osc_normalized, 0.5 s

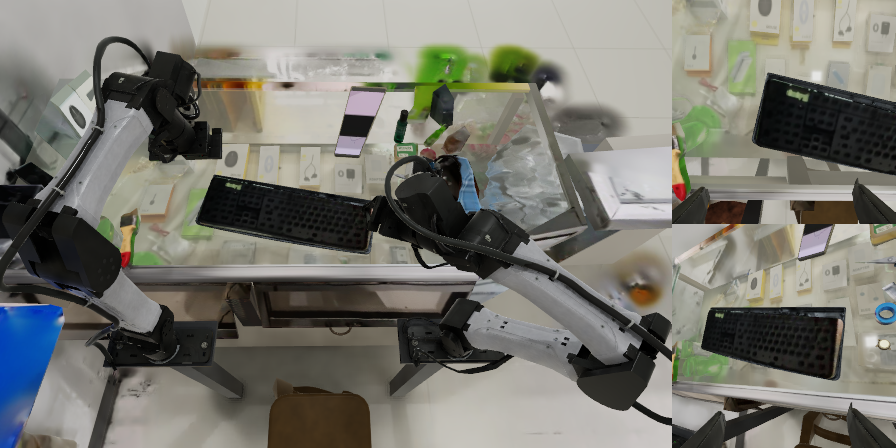R 193 -146 233, 64 37 -68, 2 -88 -47, 76. L 340 234 228, 32 -2 -95, 3 -100 2, 92. Camera -196 -37 890, 49 -2 -87, -1 -100 2

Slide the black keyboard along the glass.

[-0.248, 0.709, -0.387, 0.594, -0.262, -0.276, -0.46, 0.275, -0.430, -0.361, 0.006, 0.121, 0.069, -1.00]
